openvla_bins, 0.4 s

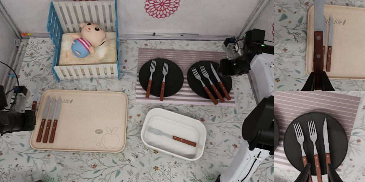R 361 -85 883, -14 11 98, 98 -10 15, 32. L -381 105 754, 1 11 99, 100 -3 0, 14. Camera 858, 3 -45 -89

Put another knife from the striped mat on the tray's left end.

143 136 128 116 134 113 92 122 148 153 122 125 133 0
